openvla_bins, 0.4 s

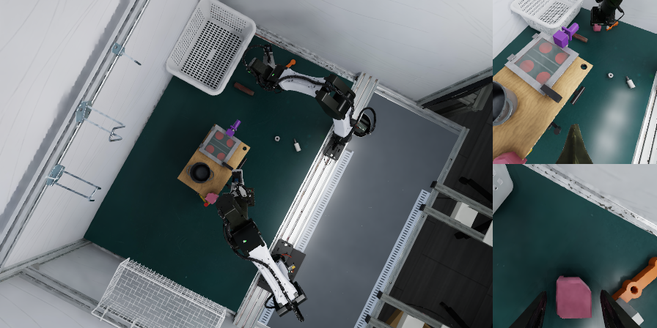R 89 -409 1365, -3 -47 88, 100 -5 0, 59. L -24 63 1106, -1 -67 74, 100 -2 0, 0. Camera 1378, 0 -4 -100

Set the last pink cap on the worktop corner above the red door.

129 129 127 127 130 129 165 126 128 128 128 127 127 0
